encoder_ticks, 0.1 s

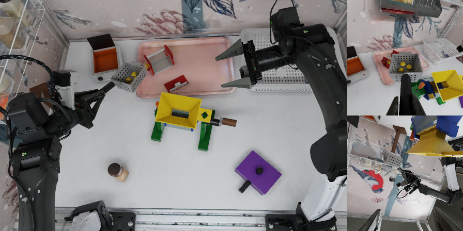R joints 12 114 114 -74 -73 87, 371 -69 316, -11 95 -28, -93 -20 -32, 70. L joints 16 57 54 -25 45 6, 314 266 308, 78 -52 -34, -45 -85 25, 17. Camera -11 7 905, 40 8 -91, 2 -100 -8
2181,3346,3346,1209,1222,3039,70,2228,2691,2657,1758,2558,2112,17

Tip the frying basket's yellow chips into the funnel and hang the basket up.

2181,3346,3346,1209,1222,3039,70,2231,2651,2731,1611,2695,2179,0
